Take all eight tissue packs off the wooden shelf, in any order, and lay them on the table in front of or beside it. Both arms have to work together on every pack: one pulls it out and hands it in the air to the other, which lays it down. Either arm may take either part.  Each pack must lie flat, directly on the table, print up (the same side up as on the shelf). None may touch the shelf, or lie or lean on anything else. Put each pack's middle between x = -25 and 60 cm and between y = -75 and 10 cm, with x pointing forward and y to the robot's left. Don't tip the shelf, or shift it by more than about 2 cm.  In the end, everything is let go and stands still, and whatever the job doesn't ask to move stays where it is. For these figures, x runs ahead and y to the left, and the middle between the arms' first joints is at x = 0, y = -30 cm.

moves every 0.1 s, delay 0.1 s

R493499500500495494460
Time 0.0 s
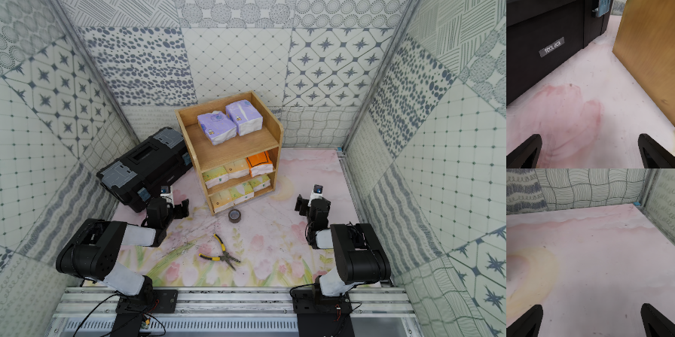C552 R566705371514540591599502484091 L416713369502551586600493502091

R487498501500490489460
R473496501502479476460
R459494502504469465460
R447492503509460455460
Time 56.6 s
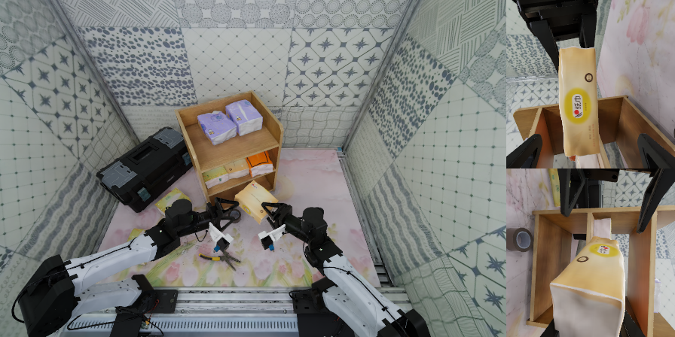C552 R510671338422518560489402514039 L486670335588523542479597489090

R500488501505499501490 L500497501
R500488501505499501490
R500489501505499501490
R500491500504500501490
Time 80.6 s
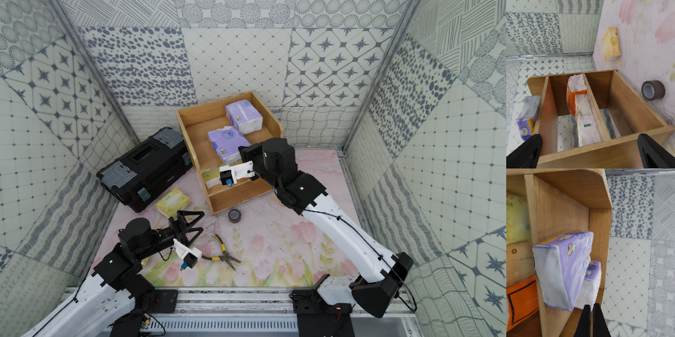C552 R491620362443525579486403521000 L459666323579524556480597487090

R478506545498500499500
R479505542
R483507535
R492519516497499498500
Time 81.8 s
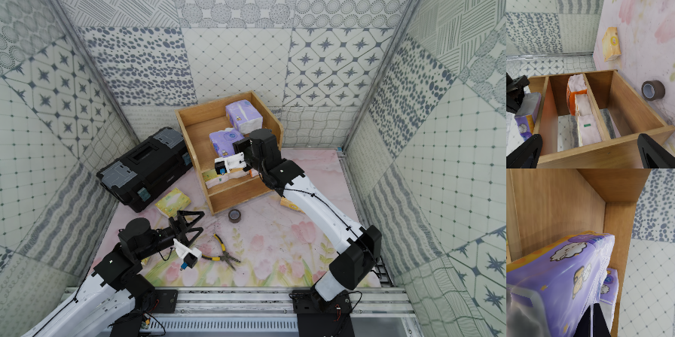C552 R485631378445533577481406527000 L459666323579524556480597487090

R513540476488500491500
R505515488495500496500
R498490497502501502500
R496479500503501503500
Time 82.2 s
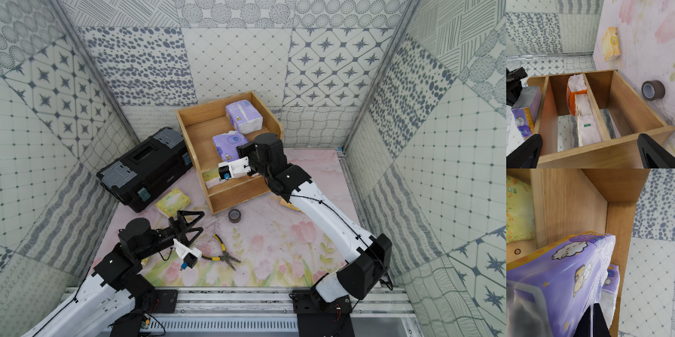C552 R489631373445533577481406527000 L459666323579524556480597487090

R495468501505500504500
R505474481504500503500
R515489461
R523501444
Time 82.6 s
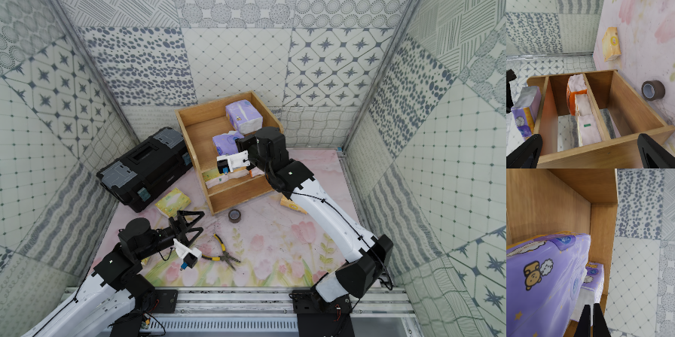C552 R488623372444528578484404523000 L459666323579524556480597487090

R530499436
R523501458501503502540
R514510481501505502540
R504524502502507503540
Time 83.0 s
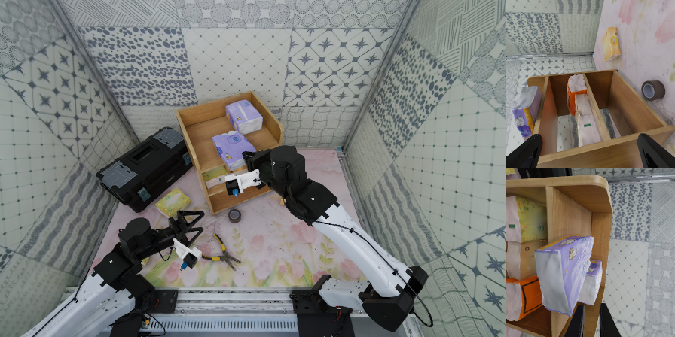C552 R496620354442525577485403520025 L459666323579524556480597487090

R498531510505508505540
R498523510509508509540
R500507508514508513528
R502490506516507515511
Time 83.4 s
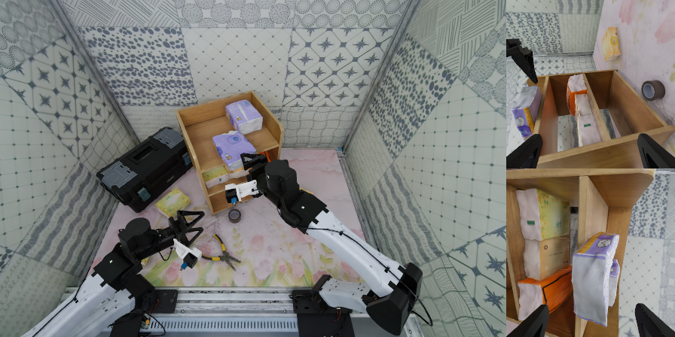C552 R495635357446526580484404521083 L459666323579524556480597487090

R503483504515506515500
R504488501509505510500
R505498498503504504500
R505501496501503502500
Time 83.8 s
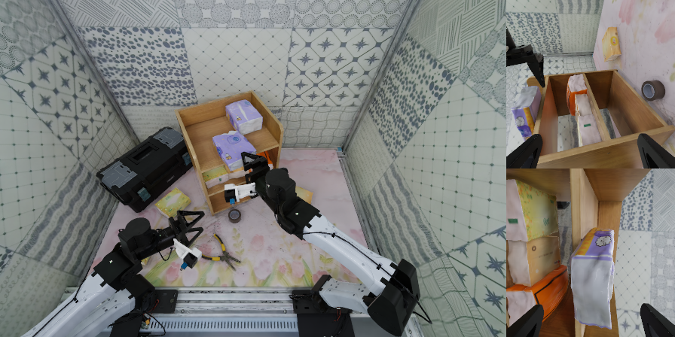C552 R495636359448514584492401512090 L459666323579524556480597487090

R504501495
R504501495
R504501495
R504501496
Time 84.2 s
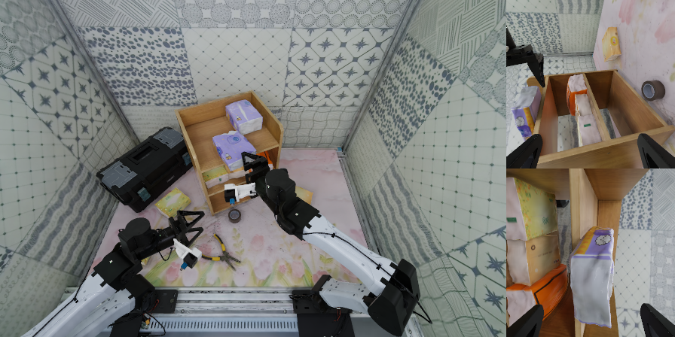C552 R495636359449514585492401512090 L459666323579524556480597487090

R504501495
R504500496
R504500496
R503500496
R504500496
R504500496
R503500496
R503500496
R501500501
R499500507500501501500
R495500517499501501500
R490499526
R490496526499501501500
R491494521
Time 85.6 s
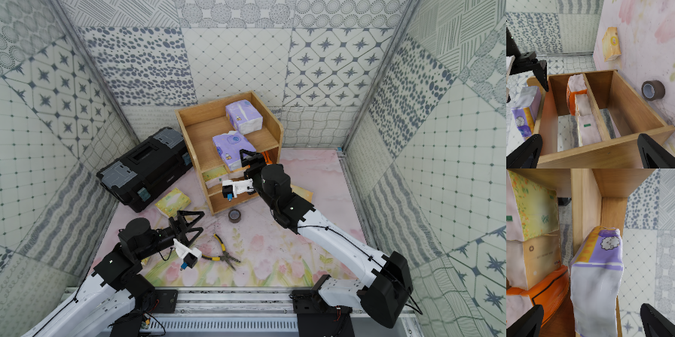C552 R493637364450517585490401514090 L459666323579524556480597487090

R495492511501500502460
R498493504501500502460
R500496500500500502460
R500496500500500502460
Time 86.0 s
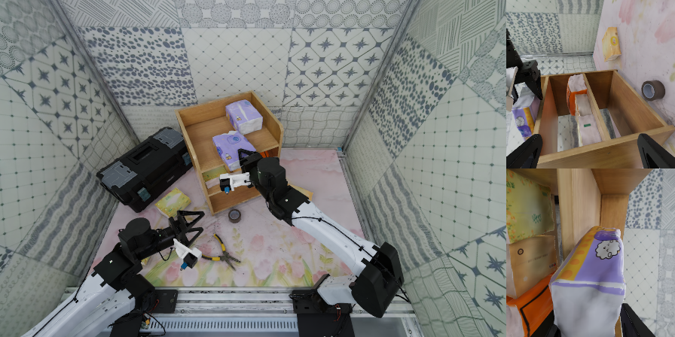C552 R491637368450517585490401514047 L459666323579524556480597487090

R500496500500500502460 L504492500500501499500
R500494500501500502466 L508485499501503499500
R504489491501500502466 L517465498503505496500
R509483481501500502466 L525443497506507492500
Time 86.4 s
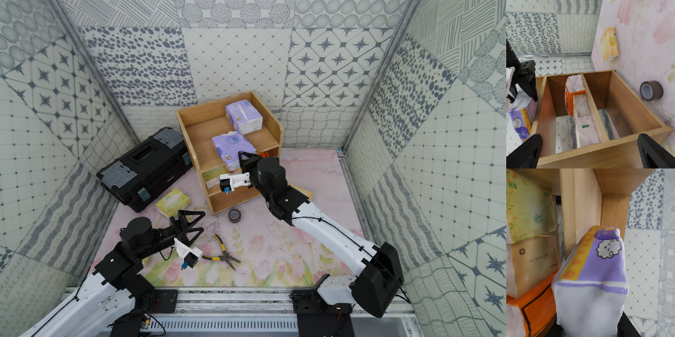C552 R491637368450518585490402515034 L460667323579526555479597485090

R517480465 L529435499508507490500
R526477451501500502490 L528437503509505489500
R528482442502498503490 L525455509507501491500
R530492441 L524468513506499493500
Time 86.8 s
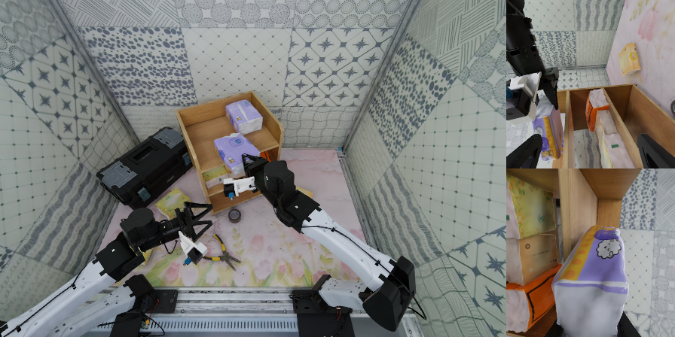C552 R494633361449518584490402514034 L469652322586518548484598492090

R525504452497499500490 L514485510502498497500
R519510461494498499490 L505495505499498500500
R511519472496494500490 L499495501
R504529476499490502490 L498491499
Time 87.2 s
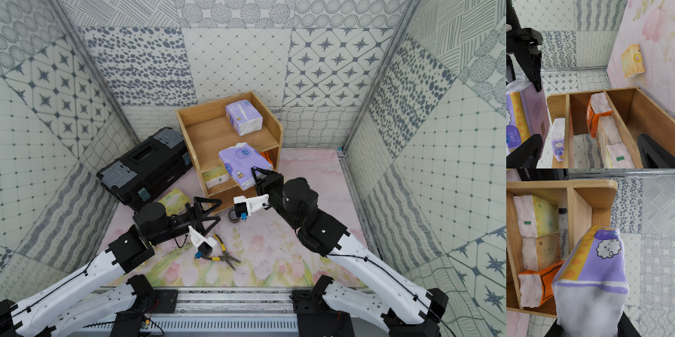C552 R502628343444516581491401513034 L475652326586519548484598491090

R498540473504482505490 L498490499
R492540468509475509490 L498490499
R492524471513475512490 L498490499
R489505473515477513490 L498490499
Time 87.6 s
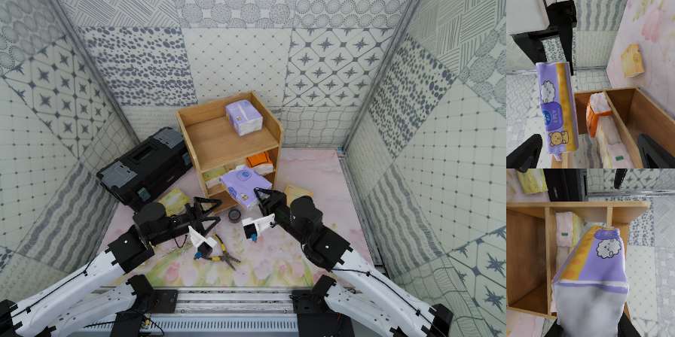C552 R504644336435520574488402515034 L475652326586519548484598490090

R489493480511483510490 L499490499
R492495486506489505490 L499491499
R496495491504494503490 L499493499
R499497494503497502490 L500496499
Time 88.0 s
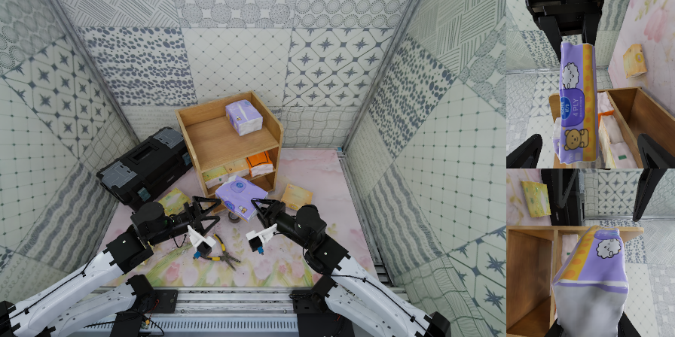C552 R501650331422512561491401509034 L475650326586518548485598491090

R501497496503499502490 L500497499
R501497497503499502490 L500496499
R501497498502499503490 L500496499
R501498498502500503490 L500496499
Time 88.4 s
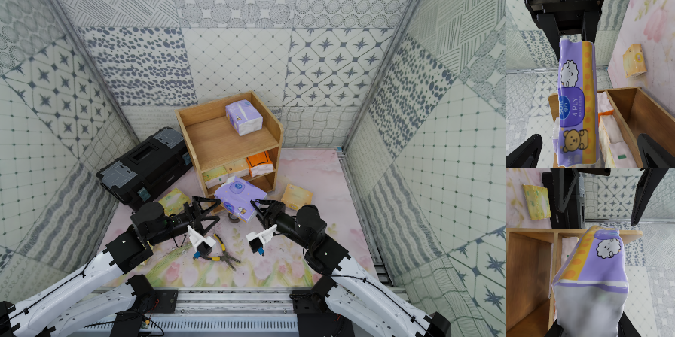C552 R501650330421512560491401508034 L475650325586518548485598491090

R502498498502500502490 L500496499
R501498498502500502490 L501496499
R501498498502500502490 L501496499
R501497498502500503490 L500497499
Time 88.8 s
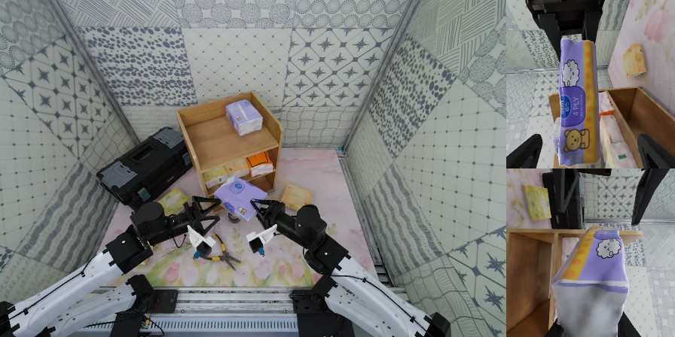C552 R501650330421512560491401508034 L475650325586518548485598491090

R501498498502500502490 L500498500
R502498498502500502490 L500498500
R502497498502500503490 L500498500
R501497498502500503490 L500498500
R501497498502500502490 L500498500
R501498498502500502490 L500498500
R502498498502500502490 L500498500
R502498498502500502490
R501497498502500503490
R502497498502500502490
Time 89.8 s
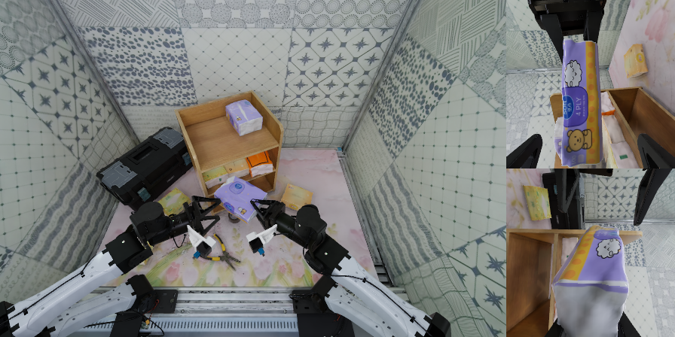C552 R501650330421512560491401508034 L475649325586518548485598491090

R502497498502500502490
R502498498502500502490 L506499503500500501500
R502497498502500503490 L513499507499500502500
R502497498502500502490 L523499514498501504500
R502498498502500502490 L530500519497501505500
R502497498502500502490 L529503520497500506500
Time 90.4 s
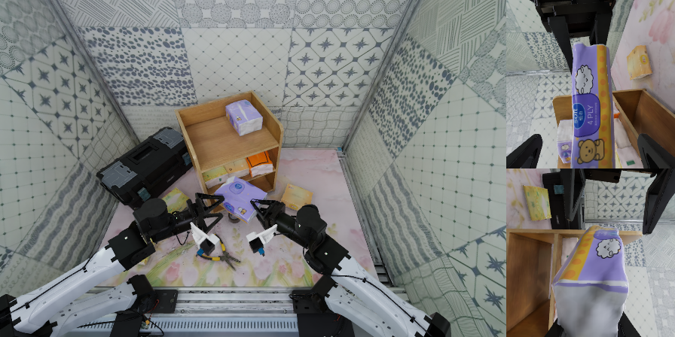C552 R501650330421512560491401508034 L479647327586519547484598491090

R502497498502500502490 L524503516498500505500
R501497498502500503490 L512499508500500503460
R502498498502500502490 L506499504501500501460
R502498498502500502490 L503504502501500502460
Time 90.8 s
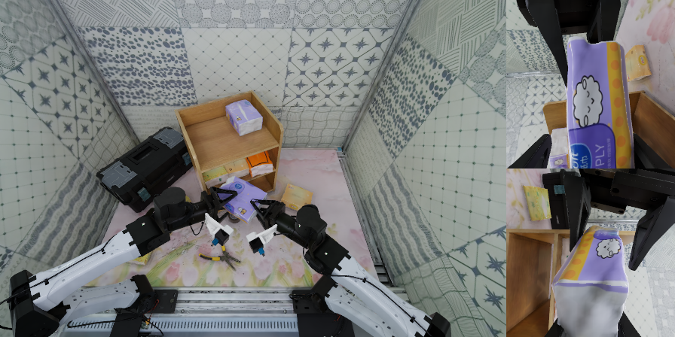C552 R501650330420511560492401508034 L486648332585525547479597487062

R501500498 L503504501501500501460
R501502498 L503502501501500501460
R500504498501500500469 L503503501501501501465
R500505498501500500469 L503504500501501502466
